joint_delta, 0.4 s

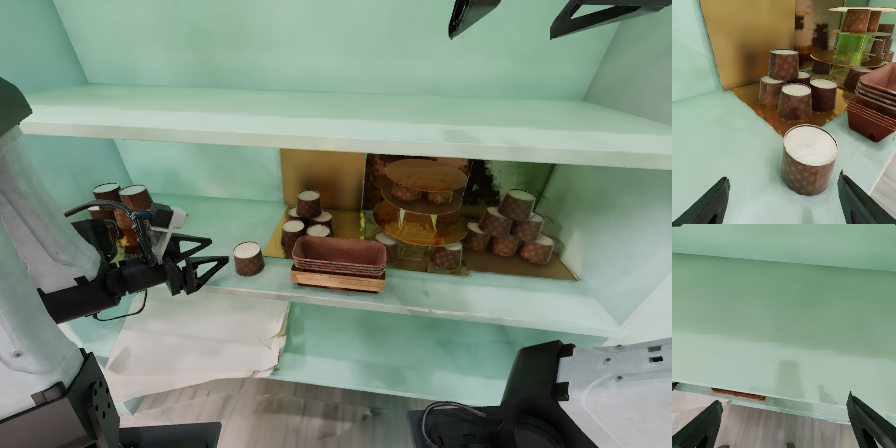R joints 47 61 105 -89 39 31, 194 -176 418, 83 -2 -55, -2 -100 2, 92. L joints 25 112 23 55 75 31, 326 205 56, 62 -77 -15, -78 -63 3, 74. Camera -94 -4 402, 82 -6 -56, -6 -100 2

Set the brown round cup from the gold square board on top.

L477517495509534525501
